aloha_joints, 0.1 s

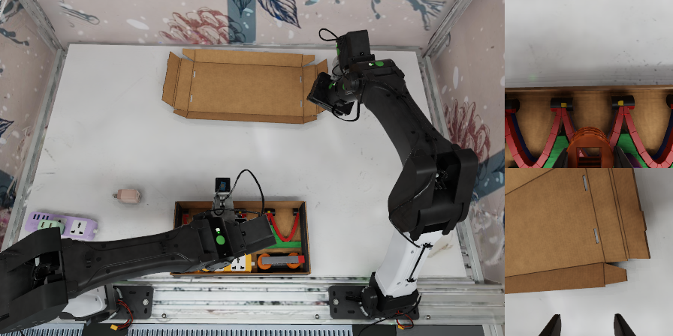R joints 11 116 100 -47 -10 31, 471 -184 129, 38 26 -89, -24 -90 -37, 42. L joints -71 92 59 -47 -29 -69, 172 42 80, 50 2 -87, 0 -100 -2, 33. Camera -12 -4 847, 38 -2 -92, 0 -100 2
[-1.241, 1.609, 1.029, -0.821, -0.508, -1.203, 0.36, 0.198, 2.020, 1.746, -0.829, -0.182, 0.540, 0.45]

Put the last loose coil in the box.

[-1.225, 1.639, 0.993, -0.733, -0.507, -1.190, 0.00, 0.198, 2.020, 1.746, -0.828, -0.182, 0.541, 0.46]
